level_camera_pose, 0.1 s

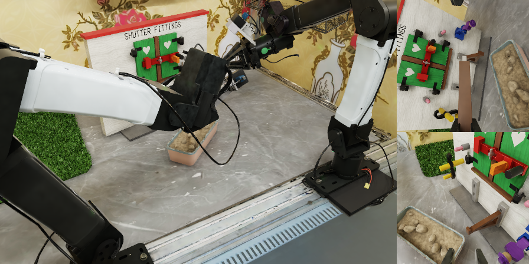R 74 343 849, -92 38 -12, -12 3 99, 19. L -13 331 623, -3 34 94, 47 84 -29, 11. Camera 545, 0 56 83, 100 0 0
R519586462408538488488503599019 L497583406497534594547584471011

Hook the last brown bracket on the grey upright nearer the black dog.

R519584465406535493493500600019 L495584409487531594563576484000
